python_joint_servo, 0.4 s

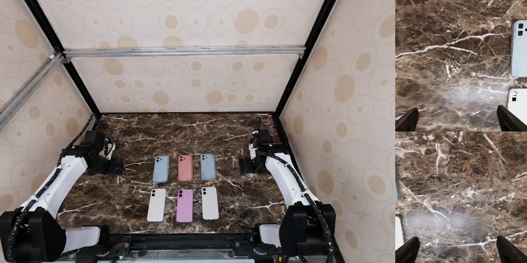R joints 1 75 58 -58 2 1, 267 -304 138, 26 -2 -97, 1 -100 3, 94. L joints 1 74 59 -58 0 0, 266 307 147, 28 0 -96, 0 -100 0, 94. Camera -133 -62 885, 64 0 -77, -1 -100 0
right.servo_j([0.022, 1.310, 1.015, -1.016, 0.034, 0.010])
right.gripper.move(0.094)
left.servo_j([0.020, 1.293, 1.023, -1.019, 0.002, 0.002])
left.gripper.move(0.094)

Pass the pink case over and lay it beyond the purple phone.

right.servo_j([0.014, 1.291, 1.026, -1.019, 0.011, 0.003])
right.gripper.move(0.095)
left.gripper.move(0.095)
